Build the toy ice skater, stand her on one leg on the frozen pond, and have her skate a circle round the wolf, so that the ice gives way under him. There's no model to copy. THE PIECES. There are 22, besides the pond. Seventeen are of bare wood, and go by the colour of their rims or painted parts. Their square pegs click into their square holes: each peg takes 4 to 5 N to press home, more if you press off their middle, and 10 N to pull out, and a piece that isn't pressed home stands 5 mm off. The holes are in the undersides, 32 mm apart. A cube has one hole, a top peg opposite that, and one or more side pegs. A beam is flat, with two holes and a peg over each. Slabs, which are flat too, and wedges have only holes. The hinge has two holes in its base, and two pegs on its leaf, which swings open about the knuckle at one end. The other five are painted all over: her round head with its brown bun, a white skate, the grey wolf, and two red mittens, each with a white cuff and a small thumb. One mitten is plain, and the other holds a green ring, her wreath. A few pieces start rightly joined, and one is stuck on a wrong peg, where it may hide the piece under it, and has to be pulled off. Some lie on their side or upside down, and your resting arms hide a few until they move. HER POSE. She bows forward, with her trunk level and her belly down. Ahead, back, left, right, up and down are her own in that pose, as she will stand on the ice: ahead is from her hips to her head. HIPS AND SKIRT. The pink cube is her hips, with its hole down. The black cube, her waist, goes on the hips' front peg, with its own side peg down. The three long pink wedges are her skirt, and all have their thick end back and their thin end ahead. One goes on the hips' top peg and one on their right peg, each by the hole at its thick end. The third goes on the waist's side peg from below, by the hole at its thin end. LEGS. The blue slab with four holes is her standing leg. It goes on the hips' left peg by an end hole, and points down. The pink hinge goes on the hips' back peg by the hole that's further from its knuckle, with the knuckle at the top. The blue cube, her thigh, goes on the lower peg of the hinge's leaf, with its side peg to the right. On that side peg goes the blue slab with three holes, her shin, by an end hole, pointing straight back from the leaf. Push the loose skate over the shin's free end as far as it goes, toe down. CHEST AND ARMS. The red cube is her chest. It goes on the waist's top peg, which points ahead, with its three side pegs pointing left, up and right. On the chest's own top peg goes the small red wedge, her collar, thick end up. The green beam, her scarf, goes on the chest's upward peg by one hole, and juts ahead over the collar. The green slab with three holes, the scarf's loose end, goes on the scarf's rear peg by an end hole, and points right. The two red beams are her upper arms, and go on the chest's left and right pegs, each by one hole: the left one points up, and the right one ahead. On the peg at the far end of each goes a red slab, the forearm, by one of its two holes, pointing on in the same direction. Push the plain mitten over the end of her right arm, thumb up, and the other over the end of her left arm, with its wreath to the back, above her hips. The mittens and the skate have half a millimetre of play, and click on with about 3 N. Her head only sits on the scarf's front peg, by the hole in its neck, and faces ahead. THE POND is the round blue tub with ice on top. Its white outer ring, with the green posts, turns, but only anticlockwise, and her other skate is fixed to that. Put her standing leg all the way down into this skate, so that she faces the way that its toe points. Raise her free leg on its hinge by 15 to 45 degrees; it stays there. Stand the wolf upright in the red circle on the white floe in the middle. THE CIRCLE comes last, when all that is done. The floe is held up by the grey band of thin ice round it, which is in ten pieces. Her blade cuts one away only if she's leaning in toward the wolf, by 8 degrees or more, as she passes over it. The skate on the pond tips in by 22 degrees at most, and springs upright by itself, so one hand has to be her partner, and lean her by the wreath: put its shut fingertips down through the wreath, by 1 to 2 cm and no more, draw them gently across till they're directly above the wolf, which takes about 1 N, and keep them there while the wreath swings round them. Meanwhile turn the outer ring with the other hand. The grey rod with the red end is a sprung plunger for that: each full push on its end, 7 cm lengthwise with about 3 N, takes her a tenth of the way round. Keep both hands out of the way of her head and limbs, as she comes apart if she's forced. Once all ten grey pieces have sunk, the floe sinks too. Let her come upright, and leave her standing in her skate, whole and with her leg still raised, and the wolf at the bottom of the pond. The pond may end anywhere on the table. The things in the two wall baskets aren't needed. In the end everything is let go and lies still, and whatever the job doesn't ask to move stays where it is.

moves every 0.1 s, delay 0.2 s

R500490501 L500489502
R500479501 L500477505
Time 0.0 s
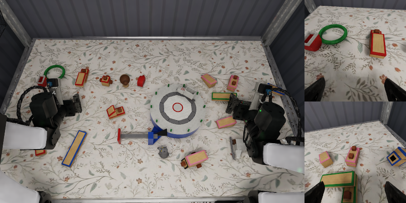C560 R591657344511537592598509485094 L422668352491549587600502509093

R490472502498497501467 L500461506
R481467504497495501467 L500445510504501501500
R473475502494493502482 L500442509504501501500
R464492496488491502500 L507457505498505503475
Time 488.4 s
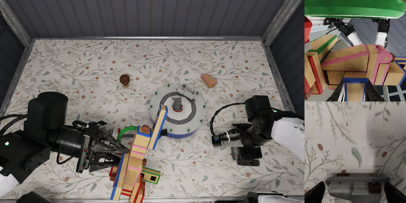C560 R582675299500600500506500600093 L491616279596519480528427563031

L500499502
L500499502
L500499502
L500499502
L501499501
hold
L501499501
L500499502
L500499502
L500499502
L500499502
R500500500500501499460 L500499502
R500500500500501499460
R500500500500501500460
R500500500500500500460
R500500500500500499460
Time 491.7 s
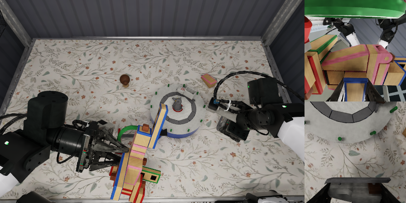C560 R566655320476590537553481583068 L491615279596519480528427563031

R462447536517513529490
R462445534516512530490
R461442530515510531490
R460438528515509532490
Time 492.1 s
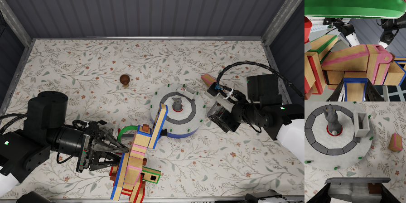C560 R557647327463579549567487573068 L491615279596519479528427563031

R460434524514507533490
R460431521514506534490
R461429516512503535490
R461427513511502535490
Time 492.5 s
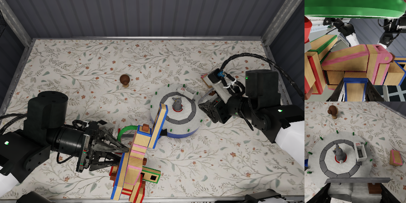C560 R548637332449564558575501566068 L491615279596520480528427563031

R462425507510499535490
R463424503509498535490
R464421498509496535490
R465419494508494535490
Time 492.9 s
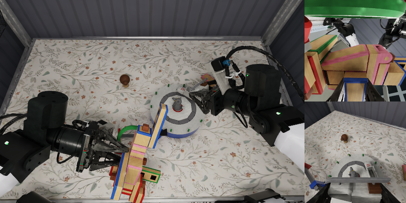C560 R538625333435546560574521564068 L491615279596520480528427563031

R467419488507492534490
R469419484506490534490
R477432487508492526490
R479432482507490525490
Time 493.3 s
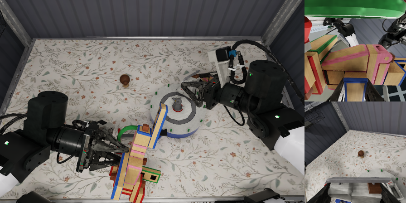C560 R529611331422527557562542566068 L491615279596520480528427563031

R479431477506489526490
R478426469504486527490
R478423464504483528490
R481424459503481527490
